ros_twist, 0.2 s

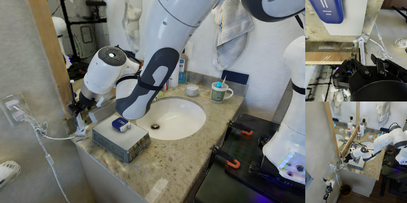R 687 337 146, 67 5 -74, -6 100 2, 60. Camera 116 584 516, 54 -67 -51, -78 -63 -1

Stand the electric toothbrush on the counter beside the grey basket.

twist: {linear: {x: 0.002, y: 0.000, z: -0.001}, angular: {x: 0.00, y: 0.00, z: 0.00}}
gripper: {position: 0.060}
